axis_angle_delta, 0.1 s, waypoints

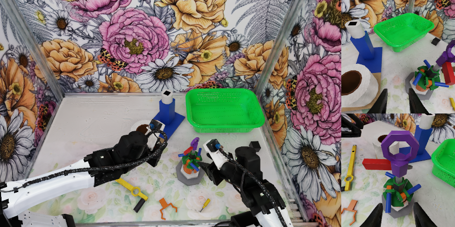R 210 -183 200, 66 57 -49, 66 -75 2, 44. L 259 -25 239, 67 -57 -47, -64 -77 2, 30. Camera -145 -50 876, 65 -1 -76, -2 -100 0

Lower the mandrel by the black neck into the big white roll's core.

right position: 0.1 0.2 -0.8; rotation: 0.53 0.85 0.03 1.0; gripper: 4.4
left position: 0.4 0.4 -0.7; rotation: 0.78 0.29 0.56 1.3; gripper: 3.1
